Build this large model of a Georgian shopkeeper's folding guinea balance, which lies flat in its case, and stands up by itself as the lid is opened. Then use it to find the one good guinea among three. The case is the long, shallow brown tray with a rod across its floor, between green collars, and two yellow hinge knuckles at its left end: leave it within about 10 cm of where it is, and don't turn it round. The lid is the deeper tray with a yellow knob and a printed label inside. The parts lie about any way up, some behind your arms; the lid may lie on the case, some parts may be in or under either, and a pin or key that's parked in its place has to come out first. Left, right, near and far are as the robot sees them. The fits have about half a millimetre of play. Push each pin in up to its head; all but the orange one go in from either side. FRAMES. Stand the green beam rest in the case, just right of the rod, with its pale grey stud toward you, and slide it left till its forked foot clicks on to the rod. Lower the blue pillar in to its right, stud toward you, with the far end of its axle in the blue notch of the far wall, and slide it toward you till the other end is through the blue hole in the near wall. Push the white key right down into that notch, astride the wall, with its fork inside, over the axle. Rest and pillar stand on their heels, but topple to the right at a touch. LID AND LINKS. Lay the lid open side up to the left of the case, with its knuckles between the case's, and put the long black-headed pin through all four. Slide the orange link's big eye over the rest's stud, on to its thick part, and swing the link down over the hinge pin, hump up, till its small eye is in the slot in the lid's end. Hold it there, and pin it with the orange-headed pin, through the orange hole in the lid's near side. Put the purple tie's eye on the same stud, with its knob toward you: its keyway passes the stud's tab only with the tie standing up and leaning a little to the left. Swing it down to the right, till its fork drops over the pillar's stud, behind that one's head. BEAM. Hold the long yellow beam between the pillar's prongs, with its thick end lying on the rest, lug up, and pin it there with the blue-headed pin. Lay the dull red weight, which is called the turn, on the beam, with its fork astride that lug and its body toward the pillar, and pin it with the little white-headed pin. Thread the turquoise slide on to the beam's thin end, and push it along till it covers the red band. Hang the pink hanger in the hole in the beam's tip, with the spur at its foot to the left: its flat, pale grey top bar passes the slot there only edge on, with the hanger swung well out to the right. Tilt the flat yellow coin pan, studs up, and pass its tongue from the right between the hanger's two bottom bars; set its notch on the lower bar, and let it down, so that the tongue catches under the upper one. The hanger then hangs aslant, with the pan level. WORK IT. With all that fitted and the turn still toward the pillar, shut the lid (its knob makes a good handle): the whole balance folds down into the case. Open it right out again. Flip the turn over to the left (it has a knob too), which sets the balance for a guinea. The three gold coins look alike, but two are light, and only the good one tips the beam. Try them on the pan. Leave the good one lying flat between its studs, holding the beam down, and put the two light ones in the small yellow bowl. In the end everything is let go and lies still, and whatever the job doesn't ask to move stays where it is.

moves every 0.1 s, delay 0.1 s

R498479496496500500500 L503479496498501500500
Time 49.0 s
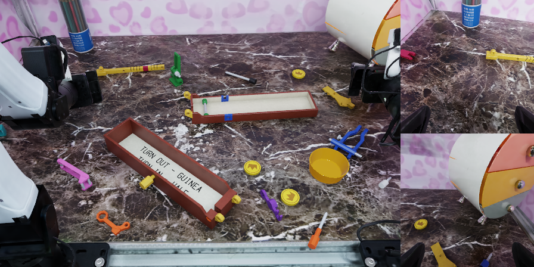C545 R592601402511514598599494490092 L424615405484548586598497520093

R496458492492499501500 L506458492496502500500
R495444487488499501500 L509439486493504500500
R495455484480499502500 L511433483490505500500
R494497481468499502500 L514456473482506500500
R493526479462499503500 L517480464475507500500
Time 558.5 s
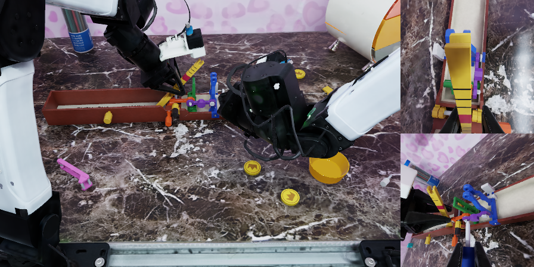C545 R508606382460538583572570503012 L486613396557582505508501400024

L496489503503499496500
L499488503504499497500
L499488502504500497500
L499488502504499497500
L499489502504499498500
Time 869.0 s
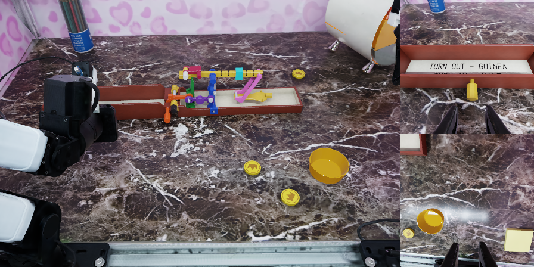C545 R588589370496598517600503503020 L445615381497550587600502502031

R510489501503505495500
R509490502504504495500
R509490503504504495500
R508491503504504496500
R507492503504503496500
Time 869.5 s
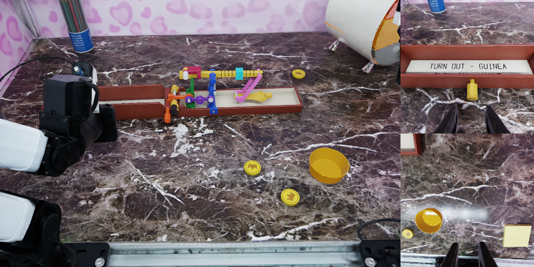C545 R589588369499598518600501500020 L445615381497550587600502502031

R505495501502502497500
R503498501
hold
hold
hold
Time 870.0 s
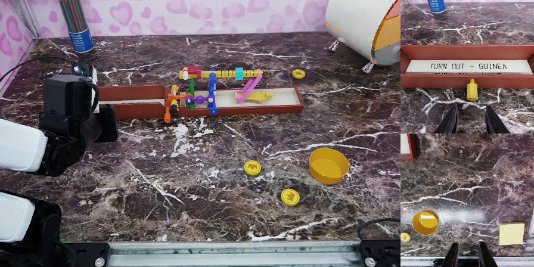C545 R590586369502598520600498497020 L445615381497550587600502502032

hold
L500507506499500500500
L501513511
L501513512
L503507515502501499500
L503495518506501498500
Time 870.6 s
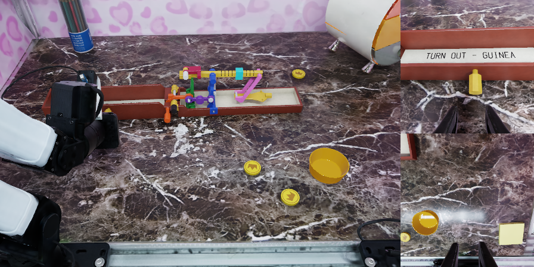C545 R590587369502598519600498497020 L444622382496556583600504502032

L503495518506501498500
L504493516506501499500
L504492516506501499500
L504492517505501499500
L503494517505501499500
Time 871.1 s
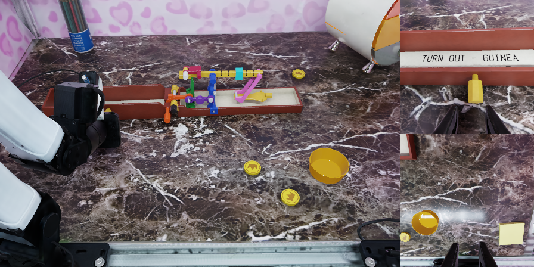C545 R590587369502598519600498497020 L444624385496554584600504502032

L503494514504501499500
L502495512504501499500
L503494513504501499500
L503495512503500499500
L503494510503500499500
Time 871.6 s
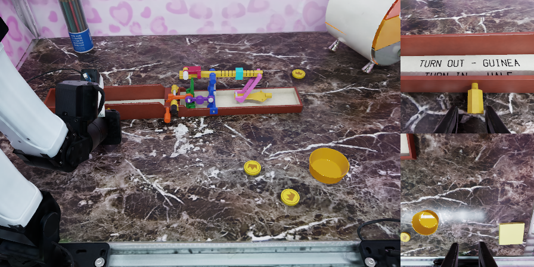C545 R590587369502598519600498497020 L444625388497554584600504501032

L503494508503500499500
L502495506503501499500
L502495506503500499495
L502496506503500499495
L502497505502500499490
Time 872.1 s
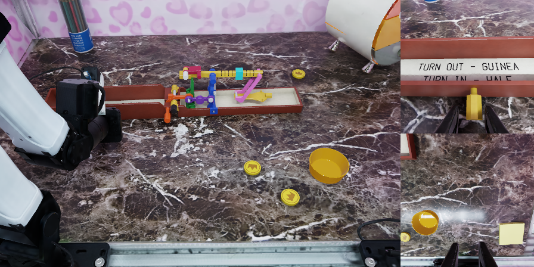C545 R590587369502598519600498497020 L444624389497553585600503501027

L502497504502500499490
L501497502501500499490
L501499501500500500490
L501500500500500500492
L500500500500500500493
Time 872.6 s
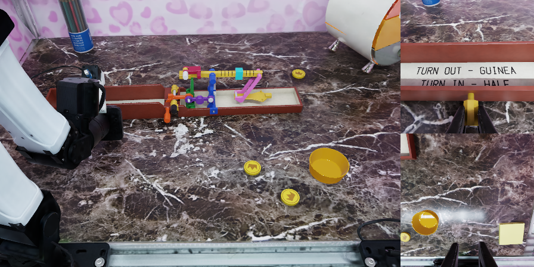C545 R590587369502598519600498497020 L445623390498551586600502501015

L500500500500500500495
L500500500500500500495
L500500500500500500505
hold
hold
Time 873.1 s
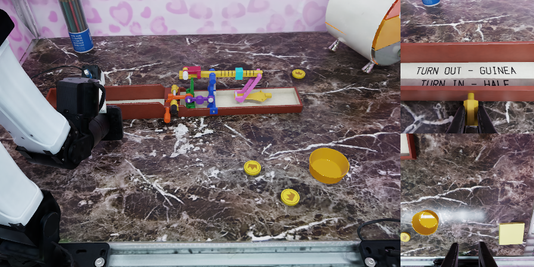C545 R590587369502598519600498497020 L445623390498551586600502501014

hold
L501495500
L502489500
L502483500
L502479500
L503477499
L504476499
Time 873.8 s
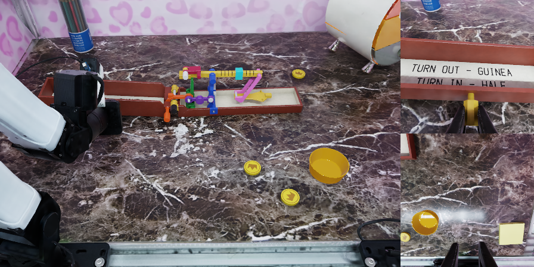C545 R590587369502598519600498497020 L445618390498551586600503501015

L506472499
L508470499
L512468499
L514467499
L517467499
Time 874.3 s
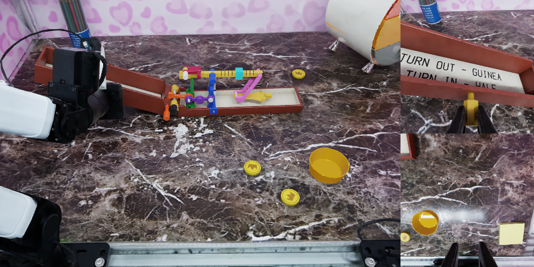C545 R590587369502598519600498497020 L449606390498551586600504500015

L519468498
L521471498
L523474497
L524476497
L525478497
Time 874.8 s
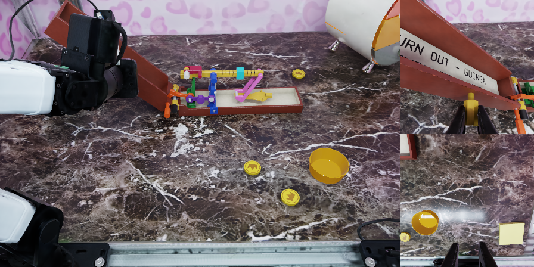C545 R590587369502598519600498497020 L459594391500550587600503499015

L525483498499497499500
L525486498498497500500
L526488498499497500500
L527490498499497501500
L527492498499497501500
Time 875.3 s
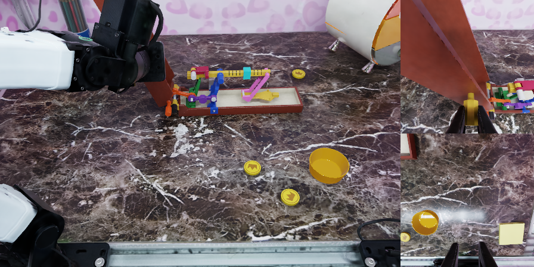C545 R590587369502598519600498497020 L473587391501550587600501498015

L528494499499497501500
L528497499499496501500
L529499499499496501500
L528502499500496501500
L527503499500497502500
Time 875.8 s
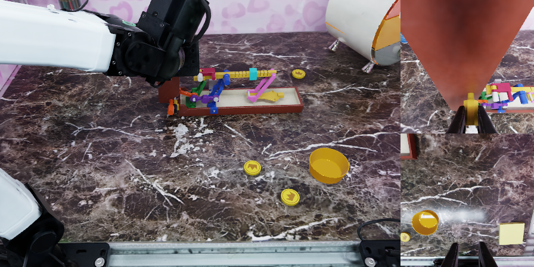C545 R590587369502598519600498497020 L488586391501551586600501498015

L526506499500497502500
L527508499500497502500
L527511499501497501500
L526513499501497501500
L525515499501497501500
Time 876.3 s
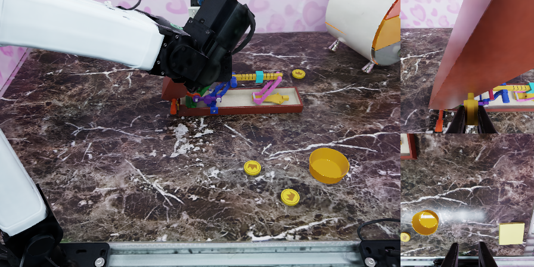C545 R590587369502598519600498497020 L501590391501551586600501498015

L525518499501497501500
L524520499501497501500
L522522499501497501500
L520524499
L519526499
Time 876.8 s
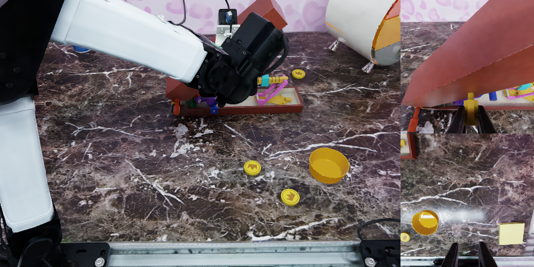C545 R590587369502598519600498497020 L512600391500551586600502499015

L516527499
L515528499
L511527498
L509526498
L506523498
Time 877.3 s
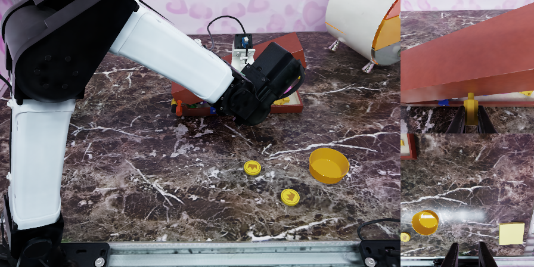C545 R590587369502598519600498497020 L518612391499552586600502499015

L504521498
L502514498
L500512498
L500511497
L500511497
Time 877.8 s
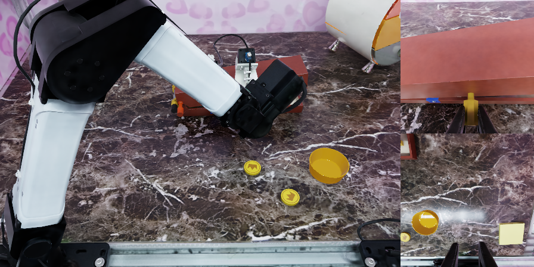C545 R590587369502598519600498497020 L520618392499552586600502500015

L499511497
L499510497
L499509497
L499510497
L498511497
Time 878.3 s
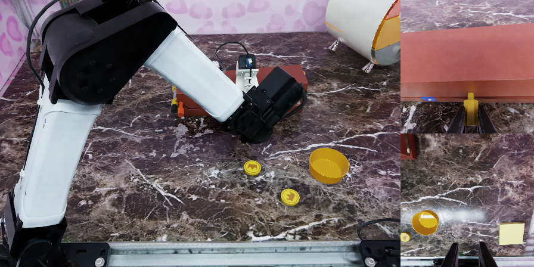C545 R590587369502598519600498497020 L520621392499552586600502500015

L498510497
L498507497
L498505496
L498504496
L498504496
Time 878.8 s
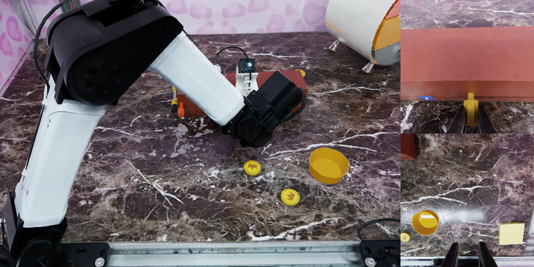C545 R590587369502598519600498497020 L520623392498551586600502500015

L498504496
L498504496
L498503497
L498503497
L498503498
L497503498
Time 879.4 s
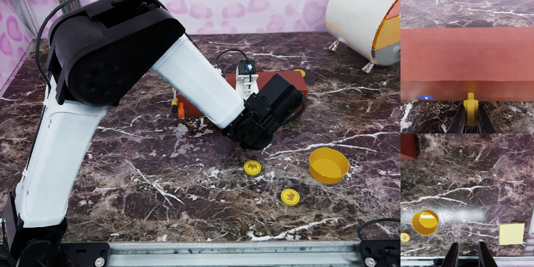C545 R590587369502598519600498497020 L520623391498550587600502501015

L498503499
L498503499
L497503499
L498503499
L498503499
L498503499
L498502499
L498502499
L497497501
L496492504499501501500
L496487504
L496482505499502500500
L495475504
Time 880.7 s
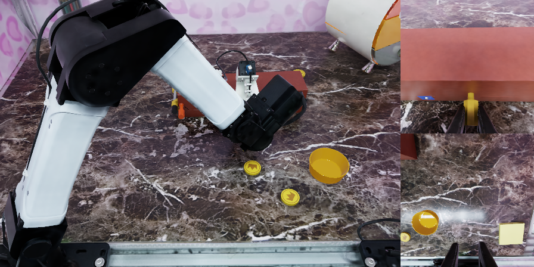C545 R590587369502598519600498497020 L520623391498550587600502501015

L495468504
L494460503
L491456504
L488452504
L484452504
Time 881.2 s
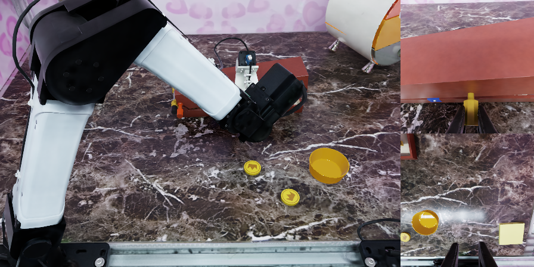C545 R590587369502598519600498497020 L519615390499550586600502499015

L480453504
L477454503
L474456503
L471459503499500501500
L469463503
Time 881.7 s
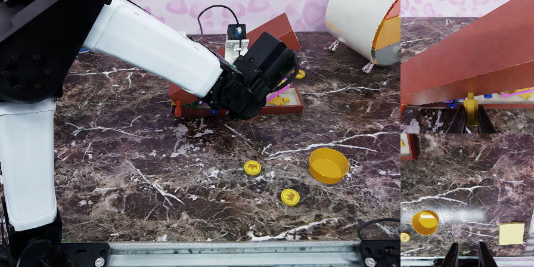C545 R590587369502598519600498497020 L513601390500550587600501500015

L466465502
L463469502
L462471502
L460475502
L460478502
